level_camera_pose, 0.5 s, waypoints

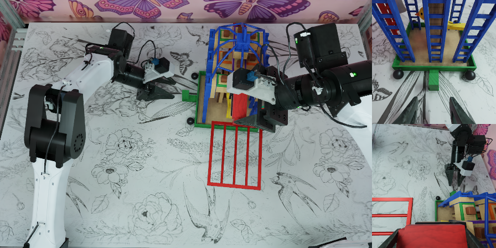R 112 597 307, -71 69 17, 9 -15 98, 76. L -46 812 463, 87 49 -7, -8 1 -100, 43. Camera 866, 0 92 40, 100 0 0
R528649327429569517509485598076 L489703366587549493492501400043

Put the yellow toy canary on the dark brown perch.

R528653328433557547508443582071 L489703366587549493492500400044
